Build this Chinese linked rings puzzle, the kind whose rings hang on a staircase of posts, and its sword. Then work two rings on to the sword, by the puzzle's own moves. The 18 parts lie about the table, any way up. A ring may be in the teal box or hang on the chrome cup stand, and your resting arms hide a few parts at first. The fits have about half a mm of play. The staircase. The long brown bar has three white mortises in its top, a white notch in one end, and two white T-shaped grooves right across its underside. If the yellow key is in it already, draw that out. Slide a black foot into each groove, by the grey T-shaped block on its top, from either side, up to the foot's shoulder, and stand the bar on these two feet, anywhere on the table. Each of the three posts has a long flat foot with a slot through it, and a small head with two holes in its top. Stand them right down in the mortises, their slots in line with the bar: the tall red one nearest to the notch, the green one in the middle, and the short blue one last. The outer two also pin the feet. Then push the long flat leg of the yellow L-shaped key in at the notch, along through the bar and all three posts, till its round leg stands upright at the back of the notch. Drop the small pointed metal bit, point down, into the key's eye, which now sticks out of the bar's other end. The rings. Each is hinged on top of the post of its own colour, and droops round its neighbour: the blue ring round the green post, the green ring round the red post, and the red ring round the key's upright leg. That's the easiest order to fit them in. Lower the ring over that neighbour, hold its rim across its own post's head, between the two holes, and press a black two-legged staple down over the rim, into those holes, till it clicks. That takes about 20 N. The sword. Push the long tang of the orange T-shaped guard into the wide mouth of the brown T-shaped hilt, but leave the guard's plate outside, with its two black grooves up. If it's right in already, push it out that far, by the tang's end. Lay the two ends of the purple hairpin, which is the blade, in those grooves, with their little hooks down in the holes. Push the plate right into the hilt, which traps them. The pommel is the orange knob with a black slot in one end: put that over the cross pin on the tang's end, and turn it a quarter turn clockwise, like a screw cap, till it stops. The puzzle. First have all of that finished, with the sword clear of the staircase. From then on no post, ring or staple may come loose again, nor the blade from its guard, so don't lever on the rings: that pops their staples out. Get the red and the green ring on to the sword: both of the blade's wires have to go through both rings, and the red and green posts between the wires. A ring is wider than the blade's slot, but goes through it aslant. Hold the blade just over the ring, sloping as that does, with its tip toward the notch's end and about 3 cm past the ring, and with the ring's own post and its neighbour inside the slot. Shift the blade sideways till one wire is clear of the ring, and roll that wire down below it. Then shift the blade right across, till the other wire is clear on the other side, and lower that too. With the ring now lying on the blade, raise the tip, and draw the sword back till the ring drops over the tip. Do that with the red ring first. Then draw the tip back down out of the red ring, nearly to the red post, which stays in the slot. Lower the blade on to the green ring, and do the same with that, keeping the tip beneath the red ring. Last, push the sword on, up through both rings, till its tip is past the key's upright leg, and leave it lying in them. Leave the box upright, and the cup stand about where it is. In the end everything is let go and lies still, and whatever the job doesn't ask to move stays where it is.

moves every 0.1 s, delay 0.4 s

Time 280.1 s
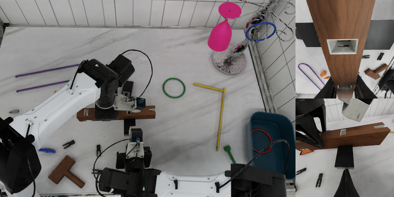C565 R500689299488546588599513506000 L481686320498600501502501400032

R500497501 L500501497
R500498501 L500501497
R500498501 L500501497
R500498501 L500501497
R500498501 L500501497
R500498501 L500501497
R500498501 L500501497
R500498501 L500501497
R500498501 L500501497
R500498501 L500501497
R500498501 L500501497
R500498490 L500501497
R500498478 L499501497
R500496475500503497514 L499501498
R502498476497506493506
R504507475495507489510 L500498508504499501490
R510519470493506485505 L500497515506498500490
R511536467491506482535 L500498516507498500490
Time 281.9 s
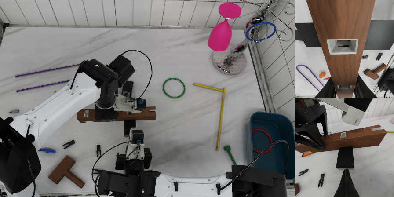C565 R499686297489543590599516504001 L481687318499600498501498400032

R508544467490508481530 L500498515506498500490
R508542483491507483521 L501498513505498500490
R512538495491505485506 L501497509504498500490
R517530504491503487505 L501498507
R513528508491502488500 L500499505
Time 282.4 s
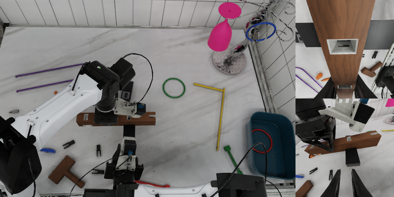C565 R494683289497543590598517495033 L481687316498600496499496400032

R509530510491501488500 L501498509499497498490
R506532509491499488500 L501497514498496497490
R504533508491498488500 L502496518497495495490
R504533508490498488500 L502496517496495494490
R504534509490498488500 L503496513494495494490
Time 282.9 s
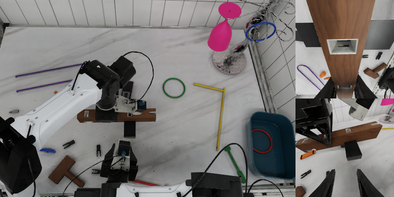C565 R493687292505543590598513488047 L481686319498600500500500400032

R504535509490497488500 L504496511493496494490
R503535509490497489500 L505495510493496494490
R502534508490496489500 L504495509493496493490
R503535508489496489500 L504495509493495493490
R503536508489496489500 L504495509493495492490
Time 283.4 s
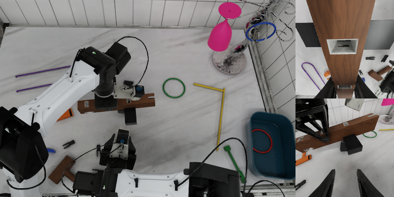C565 R492689300509543590598512485047 L481685329502600500509500400032

R502537508489496489500 L504494510494494492490
R501538508489495490500 L505494510495494492490
R500538507489495490500 L505493510495494491490
R499537508489495491500 L505493510496494491490
R498537508488495491500 L505493510496493490490
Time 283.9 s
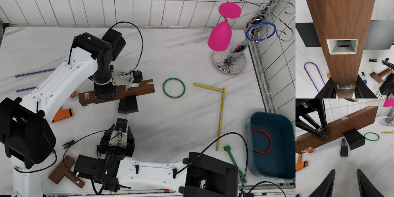C565 R492690309511542590598510483047 L480684337508600498516497401032

R497537508488494492500 L504492511496493490490
R495535508488494493500 L503491512495491488490
R493533509489494494500 L501489512495490486490
R492533509489494494500 L498488510494488485490
R491533509489494494500 L496486507494488484490
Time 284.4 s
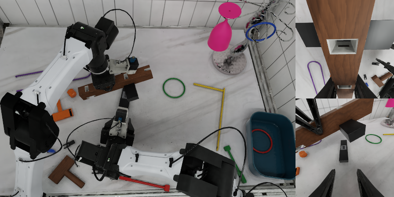C565 R492693317514542590598507482047 L479682345514599499525495403032

R492532502489493494500 L491483501493486481490
R492530496489493495500 L487481495493484478490
R493530490489493495500 L482479484494484477490
R494530489489493495500 L479469476497484477490
R494530489489494495500 L489461478502488479490
